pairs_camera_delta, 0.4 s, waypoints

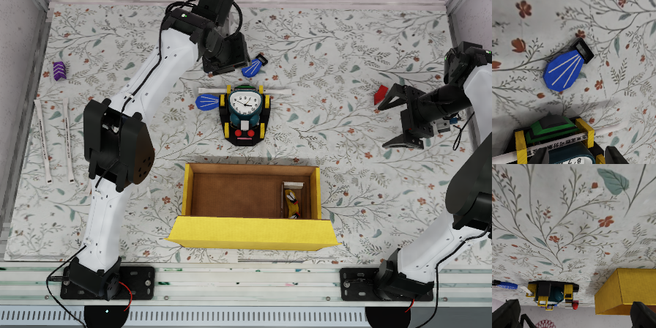R 315 -86 837, -53 26 81, -1 95 -31, 91. L -15 -238 884, 42 3 91, 90 -15 -41, 41. Camera 867, 1 -31 -95

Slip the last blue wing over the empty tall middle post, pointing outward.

R: position x=+0 y=+0 z=+0 grip=+1 | L: position x=+15 y=-29 z=+1 rotation rx=+17.3 ry=+0.1 rz=+19.4 grip=+5
